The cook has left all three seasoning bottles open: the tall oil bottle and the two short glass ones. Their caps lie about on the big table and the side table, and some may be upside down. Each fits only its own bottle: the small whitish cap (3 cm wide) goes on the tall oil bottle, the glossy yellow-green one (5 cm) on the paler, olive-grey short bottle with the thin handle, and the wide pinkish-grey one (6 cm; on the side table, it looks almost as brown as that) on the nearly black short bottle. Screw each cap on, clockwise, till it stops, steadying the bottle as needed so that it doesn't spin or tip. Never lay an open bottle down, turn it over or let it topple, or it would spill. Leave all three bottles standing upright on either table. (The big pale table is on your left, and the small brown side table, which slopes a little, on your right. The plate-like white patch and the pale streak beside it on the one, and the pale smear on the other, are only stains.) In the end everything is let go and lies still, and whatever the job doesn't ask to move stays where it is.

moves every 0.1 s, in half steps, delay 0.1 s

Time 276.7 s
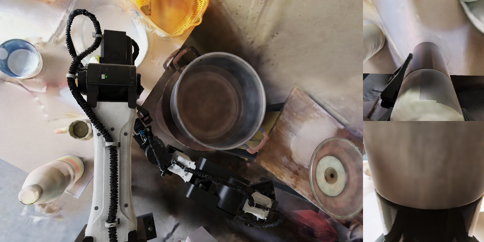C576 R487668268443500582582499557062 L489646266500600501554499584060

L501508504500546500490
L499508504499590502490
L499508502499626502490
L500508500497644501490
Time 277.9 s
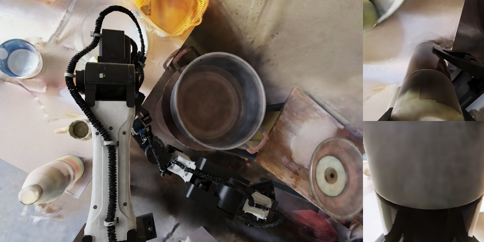C576 R487668268444500583583499556062 L489646267501600501590499457060

L500508500497526501490
L500508500497526501490
L500508500497526501490
R497500497 L500508500497524501490
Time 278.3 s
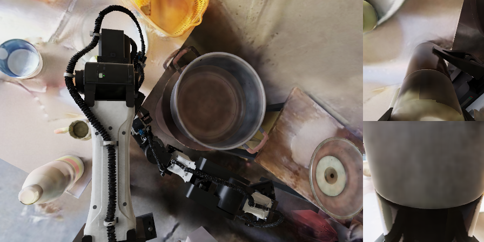C576 R487668268444500583583498556062 L489646267502600501590499456060

R497500497 L500508500499524504490
R497500497 L500508500499524504490
R497498497 L500508500497524503490
L501508498497524501490
L501508498497522501490
L501504498499512502514
L501498498500500500512
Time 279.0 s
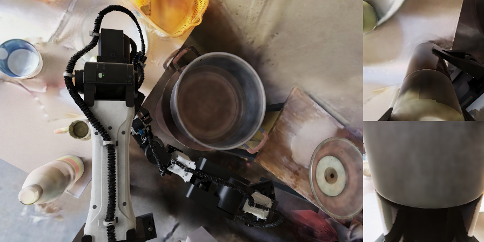C576 R487668268444500583583498556062 L489646267502600501589499455060

L501490498500500500510
R508500503 L499472496500492500500
R511500506499508502490 L501442492504490499500
R511500506499508502490 L501418492506490500500
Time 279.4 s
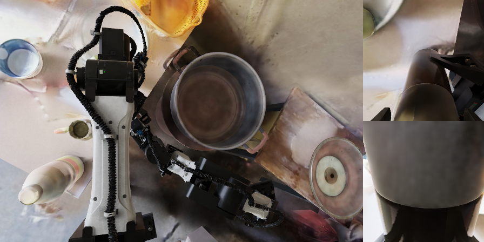C576 R486668267440500580580498560062 L488648268501600501587499451071

R512500507499508502490 L501396485513488500500
R512500509499508502490 L500384481517488500500
R509500505499508502490 L499410472511488500500
R509500505499506502490 L500424470509488499500
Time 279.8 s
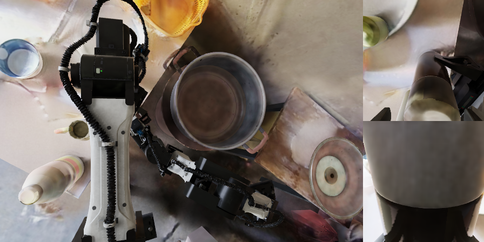C576 R486668267441500581581498559062 L488640271501600506587502450071

R507500505 L499434472509488499500
R505500504 L501434475509488499500
L501434475509488499500
L501434475509488499500
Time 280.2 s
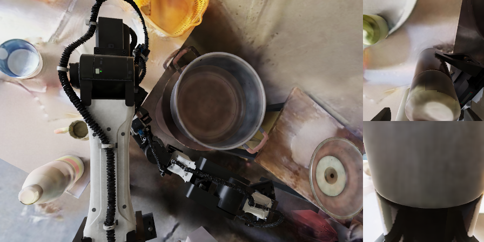C576 R487668268443500582582498557062 L488639270501600505587501450071

L501438479511490500500
L501448485511490500500
L499468491506492500500
L500490500
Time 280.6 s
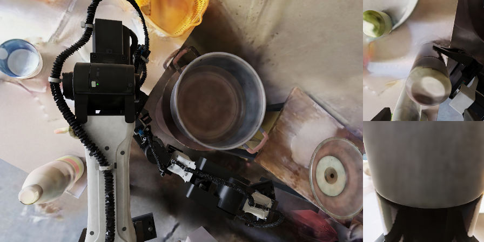C576 R487668268443500582582498557062 L488631267501600509588503453071

L499506502
L499512504
L501512504
L501512504
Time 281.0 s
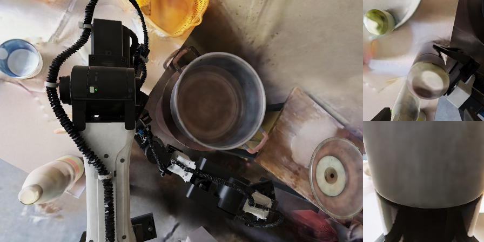C576 R487668268443500582582499557062 L488629267501599510589504455071

L499512504
L501512504
L501512504
L501512504
L501510504
L501510504
L501508503
hold
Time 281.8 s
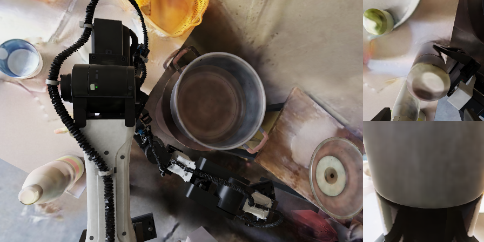C576 R487668268443500582582499557062 L488631267501600509589503455071

hold
hold
R500500500500500500533 L485506524505482498500
R501500503500500500533 L472512547510462497500
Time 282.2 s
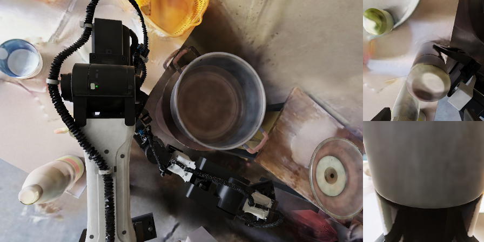C576 R487668268443500582582499557064 L488631267501600509589503455071

R506498494500500500527 L444520590520424492500
R509512486495500490500 L420522628529394489500
R522508470492500487500 L412532643536404490500
R533498457491500484500 L416542640537424492500
